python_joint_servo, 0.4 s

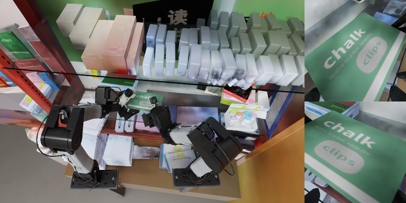R joints 37 86 24 28 15 9, 315 -43 69, 79 28 -55, 34 -94 1, 92. L joints -8 98 43 7 46 38, 352 58 78, 36 -77 -52, -90 -43 1, 92. Camera -133 -47 877, 53 1 -85, -2 -100 -2
right.servo_j([0.652, 1.500, 0.412, 0.488, 0.258, 0.160])
right.gripper.move(0.092)
left.servo_j([-0.143, 1.715, 0.742, 0.129, 0.795, 0.667])
left.gripper.move(0.092)

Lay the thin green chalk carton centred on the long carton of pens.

right.servo_j([0.664, 1.465, 0.454, 0.475, 0.192, 0.148])
left.servo_j([-0.176, 1.667, 0.743, 0.110, 0.883, 0.679])
